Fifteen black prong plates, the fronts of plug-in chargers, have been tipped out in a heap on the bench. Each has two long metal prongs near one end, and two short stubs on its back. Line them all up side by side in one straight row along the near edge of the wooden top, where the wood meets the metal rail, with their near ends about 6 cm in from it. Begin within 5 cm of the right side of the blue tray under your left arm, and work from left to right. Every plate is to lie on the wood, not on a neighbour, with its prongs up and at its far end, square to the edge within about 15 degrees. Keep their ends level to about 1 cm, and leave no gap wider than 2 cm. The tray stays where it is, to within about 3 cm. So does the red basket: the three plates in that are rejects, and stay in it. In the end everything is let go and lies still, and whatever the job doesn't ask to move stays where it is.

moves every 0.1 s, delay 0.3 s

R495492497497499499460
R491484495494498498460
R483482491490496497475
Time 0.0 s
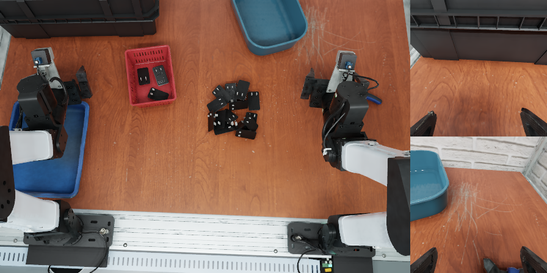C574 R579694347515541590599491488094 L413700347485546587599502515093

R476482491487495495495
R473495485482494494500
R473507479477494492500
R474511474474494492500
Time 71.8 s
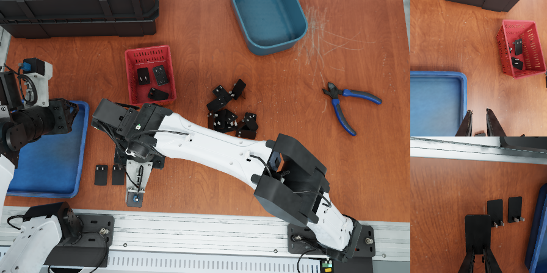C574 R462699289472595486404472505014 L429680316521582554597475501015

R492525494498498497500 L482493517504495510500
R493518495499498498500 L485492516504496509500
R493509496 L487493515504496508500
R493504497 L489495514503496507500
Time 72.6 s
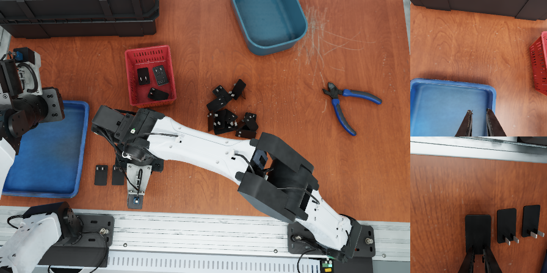C574 R461706288475596484403475504014 L418683323500584555599493511015

R501505499 L493497511503498505500
R501502500 L496498509502498504500
L498498507502499503500
L500497505
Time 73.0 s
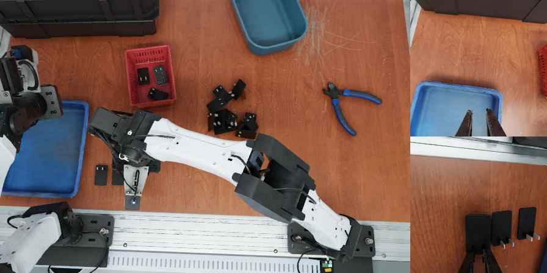C574 R460707287475595484403475503014 L416683324494583555599498514015

L501498504
L501498504
L501499503
L501499503
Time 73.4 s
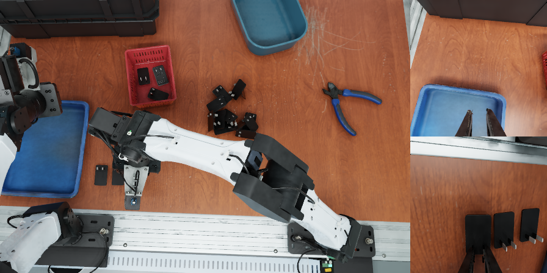C574 R460708287475596484403475503014 L415683326492582556599500515015

L500499502
hold
hold
hold
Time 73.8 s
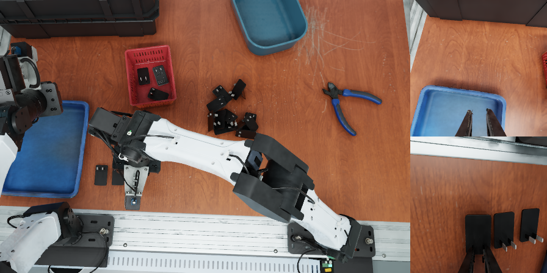C574 R460708287475596484403475502014 L415683326491582557599501514015

R500499500499500500514
R500499500499500500514
R499499500500500501509
hold
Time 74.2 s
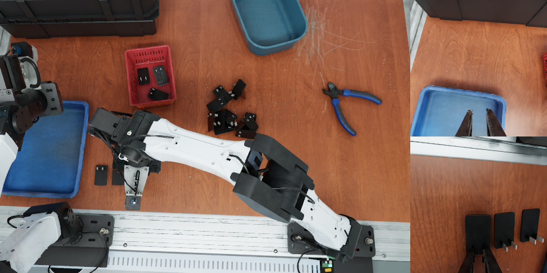C574 R460708287476596484403476502015 L415683326491582557599501514015

hold
hold
R502496500
R503491501
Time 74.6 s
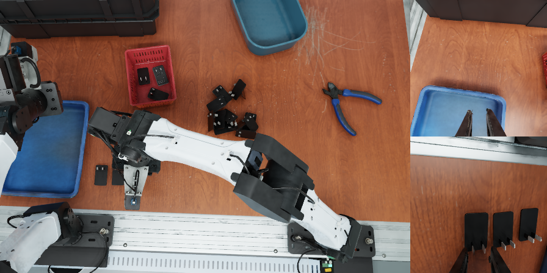C574 R460707287475596484403475502026 L415683326491582557599501515015

R506479503
R507466504
R512457506500506499500
R515450508501512500500
R523457509501519499500
R528469510501524497500
R534484511501528495500
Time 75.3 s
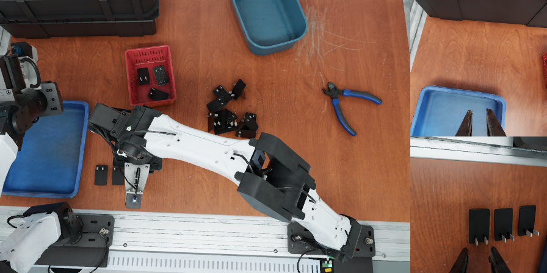C574 R462703288477596483403477504026 L415683326491582557599501515015

R536494512501529494500
R534496514502530495500
R530493515504530497500
R528489517505531499500
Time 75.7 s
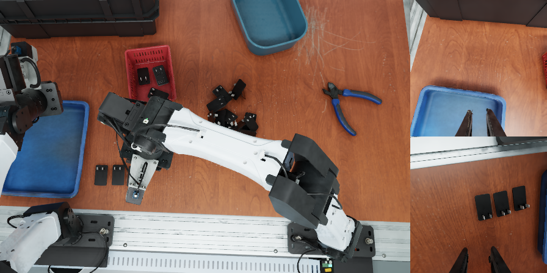C574 R469694289475596487405479524026 L415683326491582557599501515015

R528489517505531500500
R528490517505531501500
R528491518505531501500
R528492517505531501500
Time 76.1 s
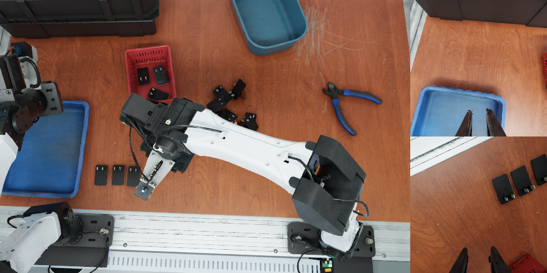C574 R480694291479597493414485548026 L415683326491582557599501515015

R527491517505531501500
R528492517505531502500 L515500499497507501540
R529492517505530502500 L530500498494514502540
R529492517505530503500 L542501496491521503537
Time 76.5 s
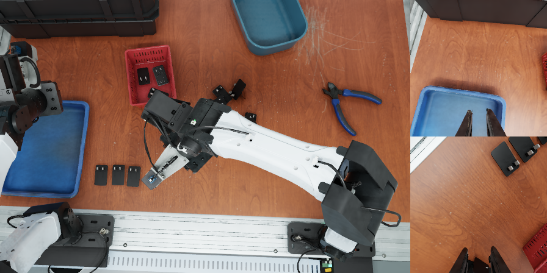C574 R490692294479598500430485570026 L415683326491582557599501515015

R529492517505530503500 L544504493489523505517
R528492517505530504500 L542506489489523505509
R529493517505531504500 L542507488489524505500
R529493517505531504500 L540506488490524505500
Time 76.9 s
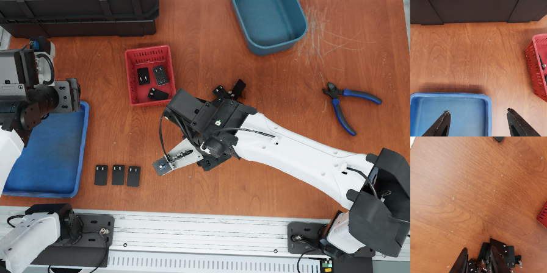C574 R500691297480598507452483586026 L425681328499583555600502500066

R529493517506530505500 L541506489490524505500
R529493517506530505500 L541505489491525504500
R529493517506530506500 L542505488491525503500
R528492517506530506500 L542505488492526502500
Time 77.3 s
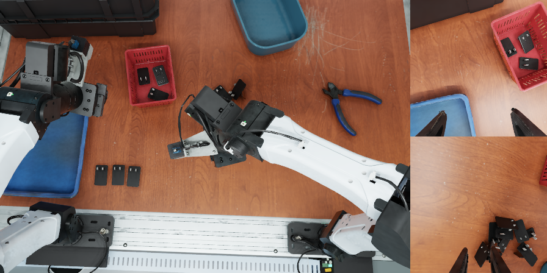C574 R509690300480597514478482596026 L439682326508588548597505475071

R528493517506530507500 L543505487493526502500
R529493517506529507500 L544505487493527501500
R529493517506529507500 L544504487494527500500
R529493517507529507500 L544504488494527499500
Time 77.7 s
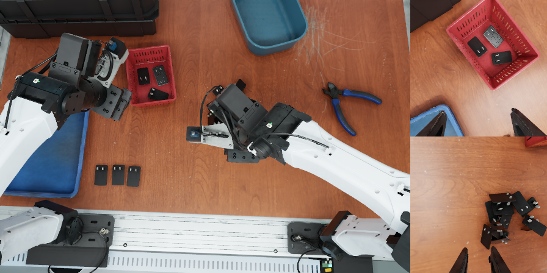C574 R519689303481596521506480598026 L453682325516590540587506451071

R529493517507529508500 L543504488495527499500
R530494517507529508500 L542504488495527499500
R530493518507529509500 L540504487496527498500
R529493518507528509500 L538506487496525498500
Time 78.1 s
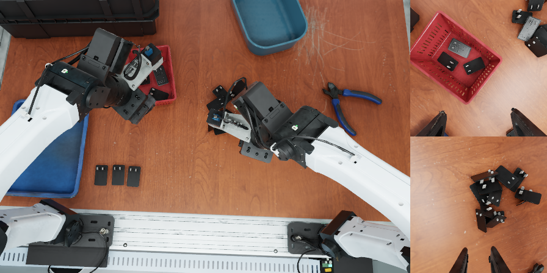C574 R528688305482594528533479592026 L467682324525592531572504430071

R529493518507528510500 L536509487496524497500
R528493518507528510500 L533512488497523497500
R528493517507527510500 L531514489498522497500
R527493517508526511500 L529515491499521496500
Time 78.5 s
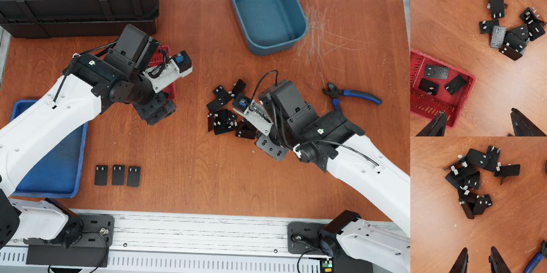C574 R538687308484592535558480579026 L480683323533592523553502415071

R526493516508525511500 L528515493499520495500
R524493515507524511500 L525516494500519495500
R522492516507522511500 L523517494500518495500
R520493515507520511500 L521517493500518494500
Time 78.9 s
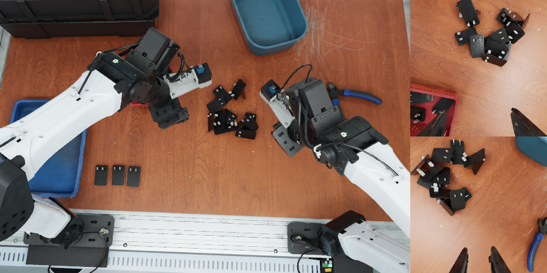C574 R547686311486590542578484561026 L488687321538591514535500406071

R518493514507518510500 L519517493500517494500
R511494511506513508500 L514512492500513495500
R509494511506512507500 L512512491499512496500
R509495510506511507500 L510513489498511497500
